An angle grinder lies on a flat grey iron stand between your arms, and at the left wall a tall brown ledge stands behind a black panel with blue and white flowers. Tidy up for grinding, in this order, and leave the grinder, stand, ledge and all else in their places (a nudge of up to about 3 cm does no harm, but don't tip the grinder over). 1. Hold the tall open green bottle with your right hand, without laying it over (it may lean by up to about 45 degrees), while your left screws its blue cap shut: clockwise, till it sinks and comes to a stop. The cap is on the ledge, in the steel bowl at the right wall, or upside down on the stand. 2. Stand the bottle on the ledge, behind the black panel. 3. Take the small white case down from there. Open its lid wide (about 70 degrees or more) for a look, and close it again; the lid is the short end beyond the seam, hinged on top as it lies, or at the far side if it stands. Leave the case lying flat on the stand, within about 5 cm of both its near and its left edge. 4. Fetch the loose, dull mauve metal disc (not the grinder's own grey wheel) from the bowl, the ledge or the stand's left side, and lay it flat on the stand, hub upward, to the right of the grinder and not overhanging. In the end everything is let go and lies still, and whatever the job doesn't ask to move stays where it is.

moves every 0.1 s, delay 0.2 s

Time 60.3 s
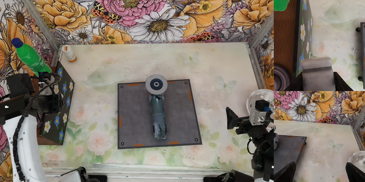C563 R589673319487532594599500513093 L415671325500589546600499501048

L524512492504493503490
L524512494505493503490
L513505499505493503490
L513504501506492502490
L515506501506492502490
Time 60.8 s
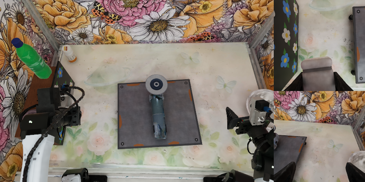C563 R589673319487532594599500513093 L431680316501590543600500499048

L524512496505494502490
L516505499506494502490
L514504501506492502490
L516506501507491502490
L525511497506492502490
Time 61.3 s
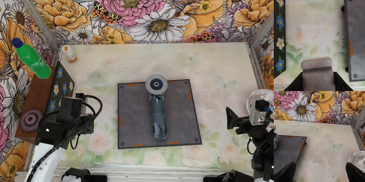C563 R589673319487532594599500513093 L441686311501590543600500497048

L516506500506492501490
L516503501507490501490
L519503501508490501490
L529507496507492501490
L518504501506491501490
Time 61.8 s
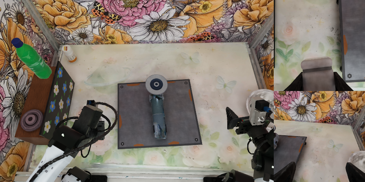C563 R589673319487532594599500513093 L451693306500590543600501497048

L517504502506490501490
L521504501506490501490
L531507495506493501490
L521504500506492501490
L519504501507490500490
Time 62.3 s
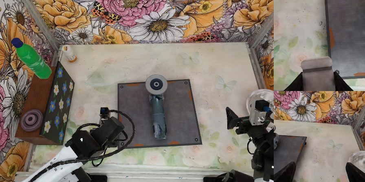C563 R589673319487532594599500513093 L463697300500590544600502496048

L521505501507490501490
L527508497506493501490
L522505500506493501490
L512505506507493499490
L506506510508493499490
